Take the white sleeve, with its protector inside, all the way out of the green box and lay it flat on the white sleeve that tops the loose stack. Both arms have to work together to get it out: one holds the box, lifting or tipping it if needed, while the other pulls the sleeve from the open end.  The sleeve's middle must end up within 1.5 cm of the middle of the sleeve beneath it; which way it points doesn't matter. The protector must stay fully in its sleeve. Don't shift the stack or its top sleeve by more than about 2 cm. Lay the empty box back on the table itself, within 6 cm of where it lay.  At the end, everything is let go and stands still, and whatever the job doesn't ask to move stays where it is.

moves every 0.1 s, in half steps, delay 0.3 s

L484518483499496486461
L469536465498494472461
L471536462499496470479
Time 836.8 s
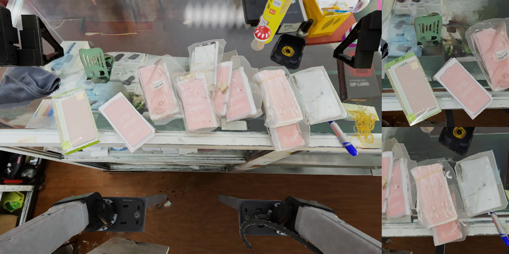C573 R570568297500588547600502495093 L436569299504589546600497497094

L477534462503498466500
L487536465509502463500
L489536469509504465500
L485540469509500465500
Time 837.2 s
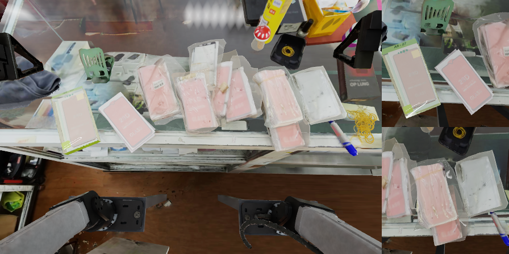C573 R570568297500588547600502495093 L429575295509590543599487506055

L486540473513502463500
L484540473513500465500
L483544471515498465500
L484548473515496463500
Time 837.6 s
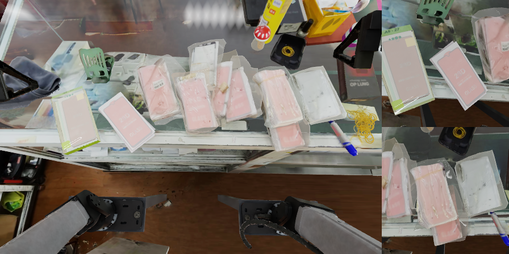C573 R570568297500588547600502495093 L423583289521587544595471512055

L488546475513496465500
L486546475515494463500
L488548473519494462500
L492538477519494466500
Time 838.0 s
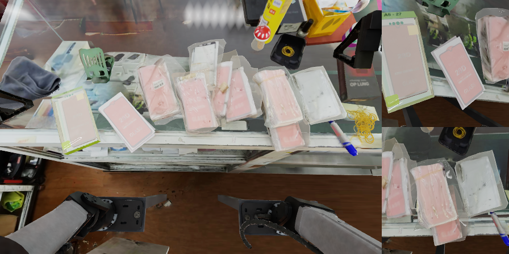C573 R570568297500588547600502495093 L417592283531582549588455518055

L494542474521492464500
L496542472523488462500
L500530478521490466500
L502532478523488464500
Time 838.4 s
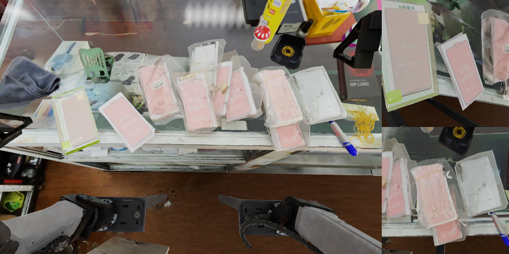C573 R570568297500588547600502495093 L412601278540574554578442523055

L502530478527486462500
L504538472528482453500
L504542472530478451500
L510534479534478453500
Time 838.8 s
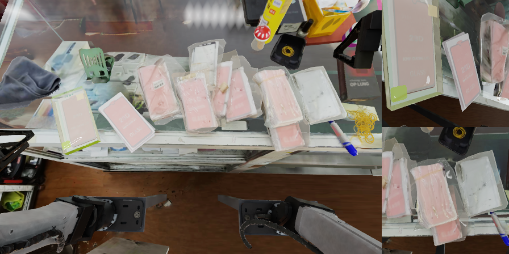C573 R570568297500588547600502495093 L409610273546564562566429524055

L511528483536478455500
L507526487536476455500
L505526492536474455500
L506526497534474455500
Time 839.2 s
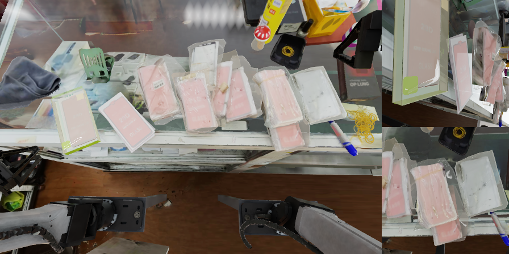C573 R570568297500588547600502495093 L407621267551546573546414522055

L504524500533474459500
L500512504525478468500
L498506504520480474500
L497502506516482477500
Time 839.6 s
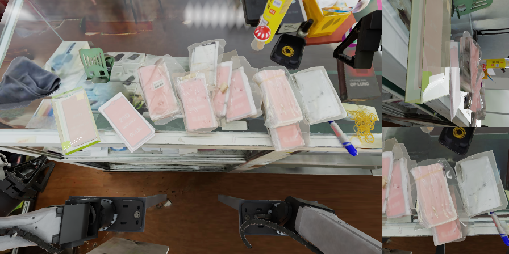C573 R570568297500588547600502495093 L408630264550524583524404513055

L496502504516482477500
L496502504514484477500
L494494503511488483500
L494492505509488485500
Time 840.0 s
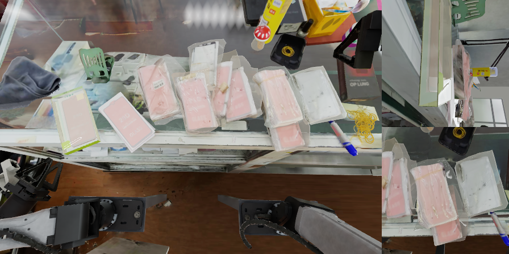C573 R570568297500588547600502495093 L409635264546512588513401506055

L494492505509488483500
L496496504508488481500
L496500502508488479500
L496494502506490481500
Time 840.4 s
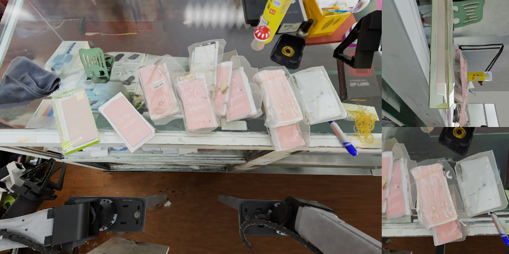C573 R570568297500588547600502495093 L409637264543507590509400503055

L496488502507492483500
L496482502505494486500
L496482500505494486500
L496480500505494486500
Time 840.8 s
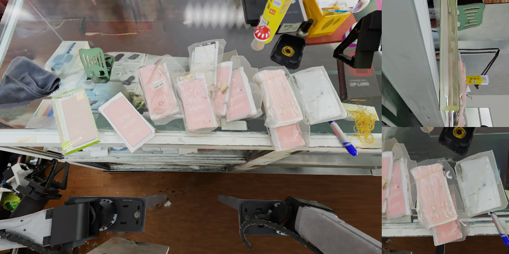C573 R570568297500588547600502495093 L409640265540504591506400502055

L498480500505494486500
L498480500505494486500
L498480500505494486500
L498480502505494486500
L498480502505494484500
L498480500503496484500
L498480500503496484500
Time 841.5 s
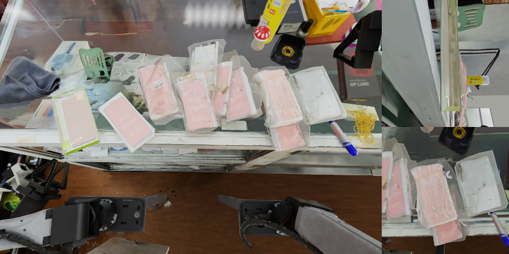C573 R570568297500588547600502495093 L408640265540504592507400501055

L500480500503496484500
L500480500503496484500
L498480500503496484500
L498482500503496486500
L498480500503498486500
L498480500503498486500
L500480502503496484500
L500480502503498484500
L500480502503498484500
L498480500503498486500
L500480502503498484500
L502480502503498484500
L502480502503498484500
L500480502503498484500
L508482519503498484500
L517484537503498484500
L520484544503496486500
L522488548503496486500
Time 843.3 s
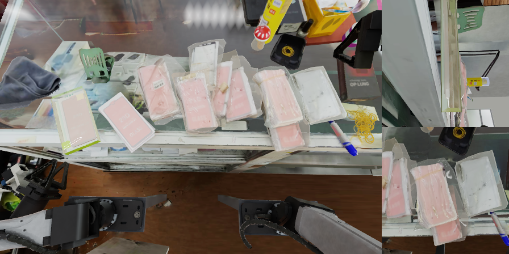C573 R570568297500588547600502495093 L408640265539504592507400501055

L513490539501494488490
L507492534501492490490
L504492522501494490460
L503490514501494490460
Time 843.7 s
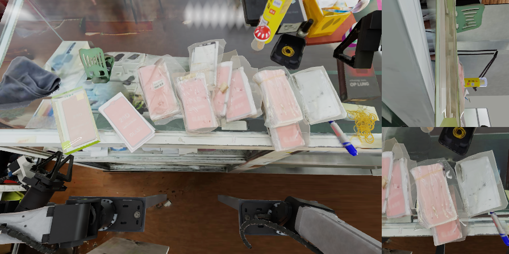C573 R570568297500588547600502495093 L411639271540502592505400500053

L501490506501496490470
L500490504501496490481
L500492504501496490481
L500492504501496490481
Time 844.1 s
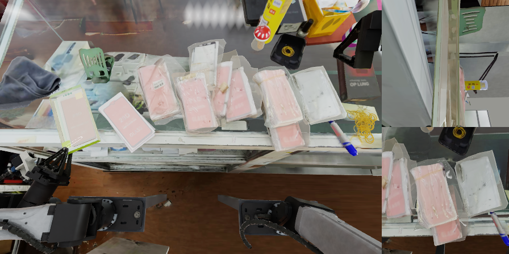C573 R570568297500588547600502495093 L412639274539502592505400500019

L500480504501496490490
L500470504499498492490
L502456504499498492490
L500442502499498492490
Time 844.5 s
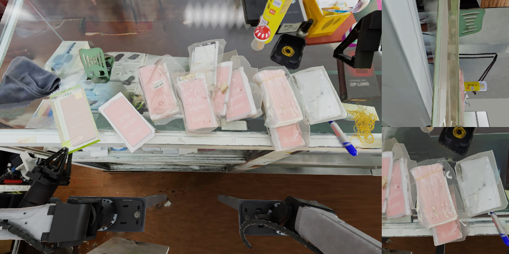C573 R570568297500588547600502495093 L412639274538501592504400500019

R496502500500496502500 L502436482502500500490
R494504503500494504500 L505434461504502504490
R486510503501486506500 L521428446505512514490
R476516506501478510500 L537422439504522524490
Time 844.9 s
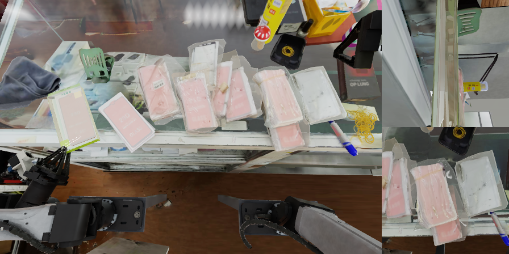C573 R570568297500588547600502495093 L412636274538503593507400500019

R470524507499470514460 L556422453502536526490
R465526509499462516460 L565428466500544524490
R459528510502458518460 L569438482497548516490
R455532512500456520460 L569444490497550512490
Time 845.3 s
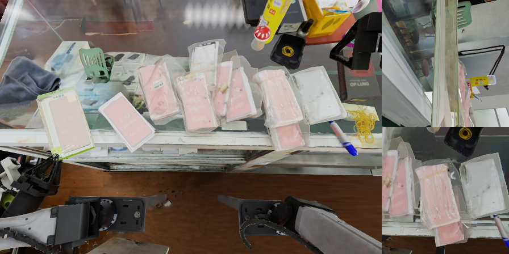C573 R569569298496588547600504501085 L412630267539508592523403499019

R455534512500456520469 L568448502495552510490
R455532512502456520488 L567450506495550508490
R455532510502456522500 L565452510495548507490
R454532506502454522500 L563454512495546507490
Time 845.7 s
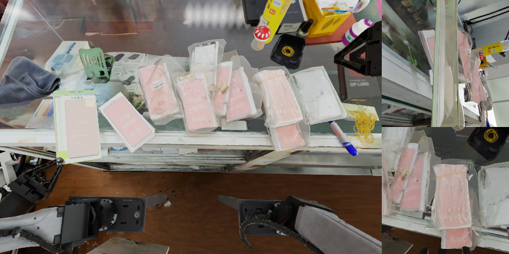C573 R564573299482587545598511519021 L420625264555520581541409495019

R454532506504454522500 L562454517496546504490
R452534504504454524500 L560456519496544504490
R452532504504456524500 L558456521496544504490
R452532502504456526500 L558456521497542506490
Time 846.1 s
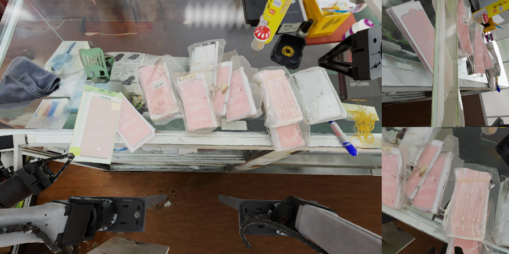C573 R559577301467585540591518537015 L428622266571531563552416483019

R452532502504456526500 L560454523499542506490
R450532498504456526500 L560454523501540506490
R448530499504456528500 L562456523503540506490
R447530495504458528500 L564462520505540506490
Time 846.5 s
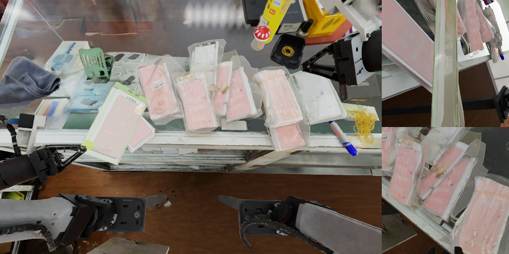C573 R554582302452581534580524555015 L436620270581540542555423467019

R443530493504456528500 L562460521508540505490
R443532491505456530500 L560460525511538507490
R443530491505458530500 L561458527514536505490
R443532489503458532500 L565456526518536504490
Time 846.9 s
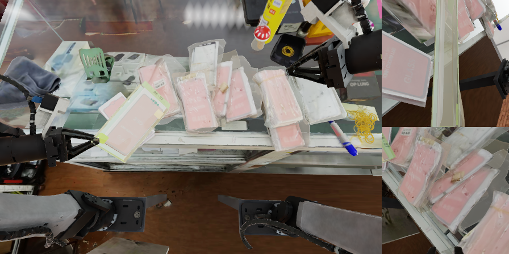C573 R549588303440576525566529569015 L445617274586545522550429450019

R440530485503460532500 L565456528520534500490
R442530483503460532500 L563456531524534500490
R442530481501460532500 L561458535526534498490
R442528481501462532500 L561460535528534498490
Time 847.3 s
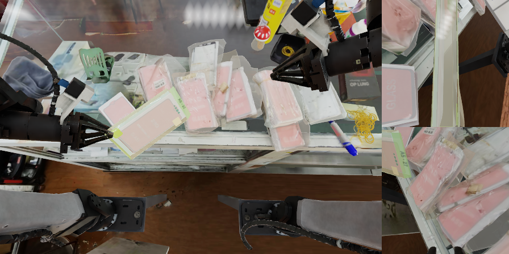C573 R543594304429569515548531582015 L454614278586551503539438432019

R442528477499464532500 L555464537528532496490
R448522475499468530500 L547470534526528494490
R453516472496474528500 L537476531519522492490
R462512473494478525500 L531480527517518492490
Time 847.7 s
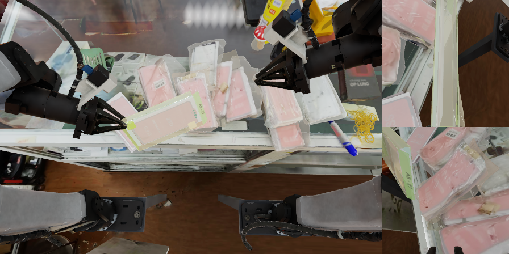C573 R536600305421562503527530591015 L463611282583555491524450417019

R465508473490482523500 L526480524515514493490
R467506473488486521500 L522482520513512493490
R472502474488488519500 L520484518509510493490
R474500476487490517500 L516486519509510493490
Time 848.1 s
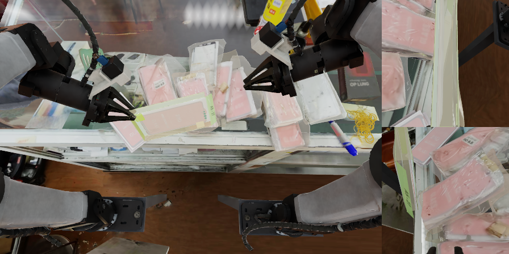C573 R531604304417556494511527596015 L468609287581557485512460409019

R474500474485490517500 L516488517509510493490
R474502476483490518500 L514488517509510493490
R478496476483494516500 L511488511505506493490
R482492477483498514500 L510488505501504494490
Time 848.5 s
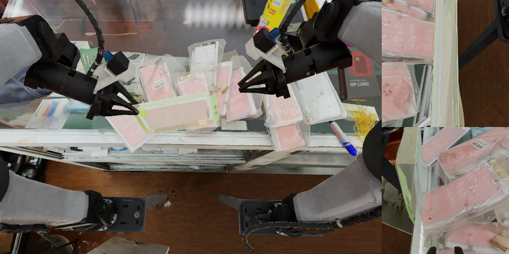C573 R529607304416553490504525597015 L469609290580558484506466406019

R486486479483500512500 L510486501
R486486479483500512500 L510486499
R488486479483500510500 L508486499
R488486479481502510500 L508486497
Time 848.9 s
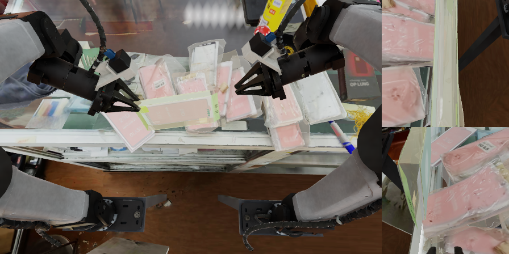C573 R527608303415551487499524597015 L470609292579559484503470405019

R488486479481502510500 L508486497
R488488479481502510500 L508486497
R488488479481502510500 L508486497
R488488479481502510500 L508486497
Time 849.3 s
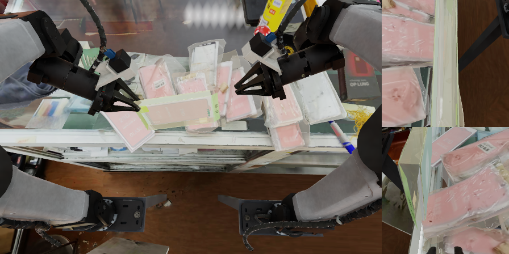C573 R527608303415551487499524597015 L470609292579559484503470405019

R488486479481502510500 L510488497495500494490
R488486479481502510500 L508488495495500494490
R488490481483502510500 L508490495496498496490
R490492481483500508500 L506490495
R490492481483500508500 L506492497
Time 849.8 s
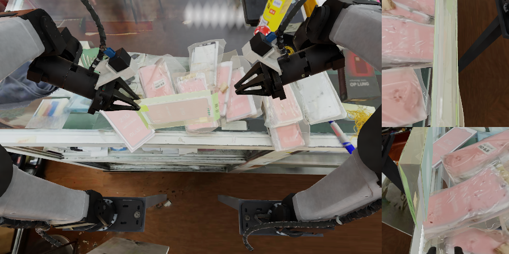C573 R527608303414550487499524597015 L470609293579559484502471404019

R490492481483500508500 L506492497
R490494483485500507500 L506492497
R491494485485500507500 L506492497
R491494485484500505500 L506492497
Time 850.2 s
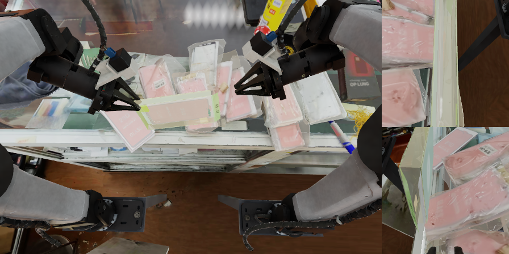C573 R527607303414549486499525597015 L470609293579559483502470405019

R493494485484500505500 L506492497
R493494485484500505500 L504492498
R493494485484502505500 L502494496
R493494485484502505500 L502496498
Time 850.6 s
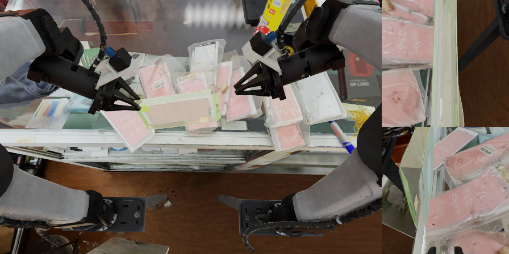C573 R527607303414549486499525597015 L470609293580558484502470405019

R493494485484502505500 L502496498
R493494485484500505500 L502496498
R493494485484500505500 L500496498
R493494487486500505500 L500496498
R493494489488502505500 L500496498
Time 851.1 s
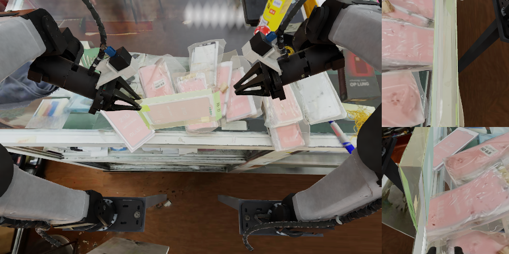C573 R526607302414549486499526597015 L471608292580557483503469405019

R495494488490502505500 L500496498
R495494488490500505500
R483504487488500505500 L500498500
R469512487488500505500 L500502502
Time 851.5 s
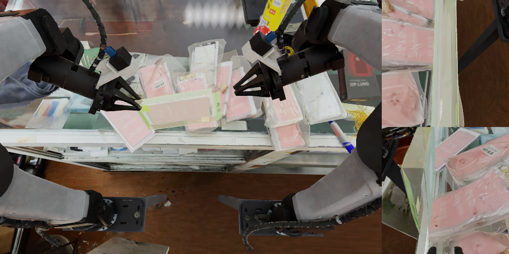C573 R526607302413548485499527596015 L471608292580557483503469405019

R461518485488500505500 L500502502
R461518489492502503500
R469512495494504503500
R480504500498506502500
R484498499500504504500
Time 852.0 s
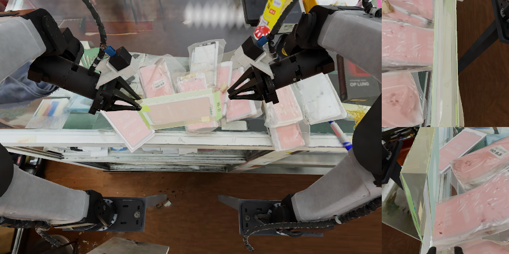C573 R522609300413546482496530595015 L471608292580557483503468405019

R484494499
R482494496
R482492496
R484490495
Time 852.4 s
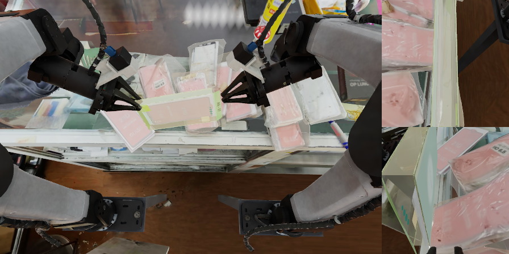C573 R519613300413546482497532595015 L471608292580557483503468405019

R486488495
R488488495500504502526
R490486495500504502526
R494486497500504502514
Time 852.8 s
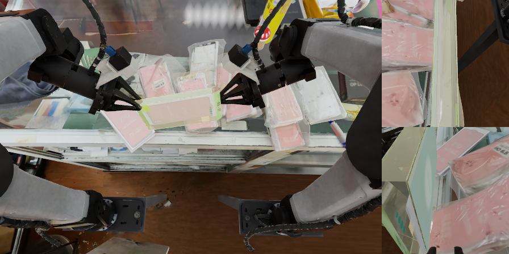C573 R517614300413546482497532595015 L471608292580557483503469405019

R496486496
R496486496
R496486496
R495484494
